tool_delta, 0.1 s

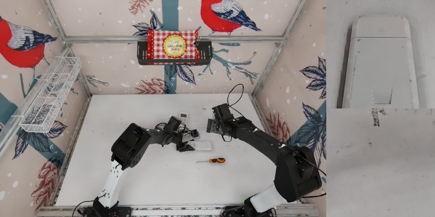R 291 759 505, 13 83 55, 98 -1 -22, 85. L 163 866 466, 81 58 0, -3 4 -100, 55. Camera 885, 0 77 64, 100 0 0

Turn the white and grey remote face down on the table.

R500500500500500500501 L500500500500500500525
